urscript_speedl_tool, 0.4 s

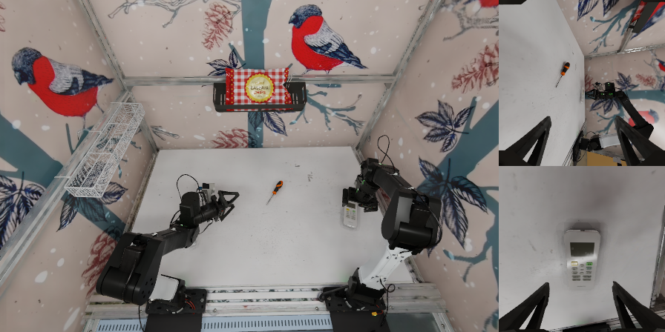R 445 812 450, 1 100 0, 95 -1 -31, 85. L -63 729 432, 82 21 53, 25 -97 0, 88. Camera 875, 0 77 64, 100 0 0

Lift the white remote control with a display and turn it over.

speedl(in_tool([0.001, 0.001, -0.001, 0.00, 0.00, 0.00]), a=5) # right
rq_move(26) # right
speedl(in_tool([-0.025, 0.013, 0.028, -0.18, -0.15, -0.16]), a=5) # left
rq_move(16) # left
